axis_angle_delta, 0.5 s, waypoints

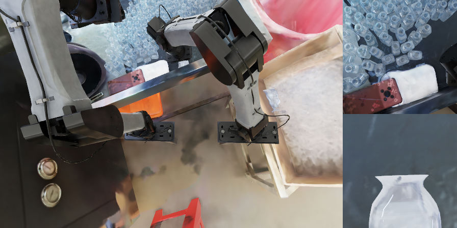R 332 54 18, 33 -13 -93, 6 -99 16, 39. L 279 234 321, 47 -2 -88, 1 -100 2, 92. Camera -74 -16 669, 21 17 -96, 3 -99 -17

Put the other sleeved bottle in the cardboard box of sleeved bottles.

right position: 0.0 0.1 8.2; rotation: 0.48 -0.33 0.81 0.3; gripper: 2.5
left position: 0.0 0.0 0.0; rotation: 0.25 -0.93 -0.29 0.1
